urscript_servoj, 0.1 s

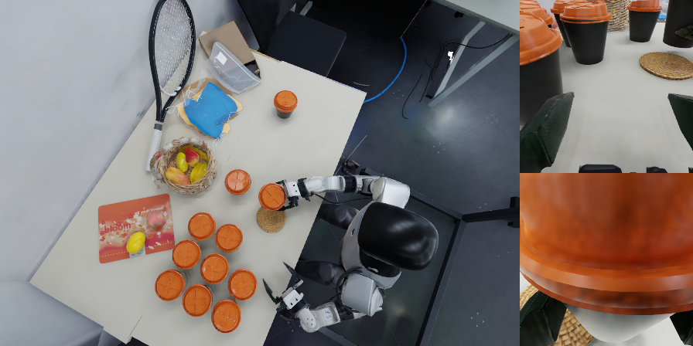R joints -11 -19 18 -19 16 18 16, 301 -23 59, 75 64 -19, 65 -76 0, 68. L joints 19 0 40 -24 -12 2 -68, 189 192 52, 87 -47 -16, -47 -88 1, 81. Camera 277 126 955, 11 -24 -96, -91 -41 0
servoj([-0.1851, -0.3356, 0.3092, -0.3359, 0.2852, 0.3224, 0.2706]) # right
rq_move(42) # right
servoj([0.3293, -0.0016, 0.6941, -0.4210, -0.2067, 0.0353, -1.1789]) # left
rq_move(2) # left

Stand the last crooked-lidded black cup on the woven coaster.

servoj([-0.1795, -0.2836, 0.4210, -0.3562, 0.2230, 0.3319, 0.2291]) # right
rq_move(75) # right
servoj([0.3186, 0.0138, 0.6501, -0.4329, -0.1823, 0.0492, -1.1937]) # left
rq_move(0) # left
